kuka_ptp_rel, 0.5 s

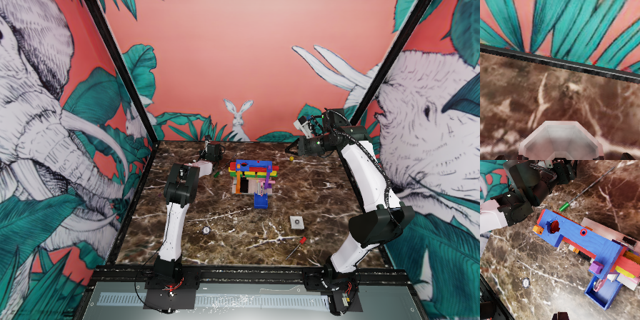R joints 9 99 112 -69 -41 4, 377 -132 329, 32 71 -62, 42 -70 -58, 0. L joints -14 138 94 13 -25 -14, 624 221 49, 85 21 -48, 25 -97 1, 75. Camera -129 56 874, 64 -1 -77, 1 -100 1

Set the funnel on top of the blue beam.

L: PTP_REL {A1 -0.01, A2 0.08, A3 0.19, A4 -0.09, A5 0.03, A6 0.01}
L: GRIP(76.0)
